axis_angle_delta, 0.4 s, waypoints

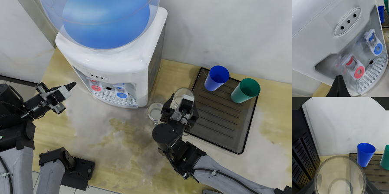R 298 -59 194, 98 -10 -16, -11 -99 -3, 67. L 248 298 248, 83 -51 -24, -54 -62 -56, 0. Camera 58 14 806, 34 8 -94, 22 -97 0

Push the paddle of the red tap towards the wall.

right position: 3.3 -5.0 -2.9; rotation: -0.32 -0.12 -0.94 4.4; gripper: 4.5
left position: -0.2 -0.3 -0.1; rotation: -0.70 0.24 -0.67 0.9
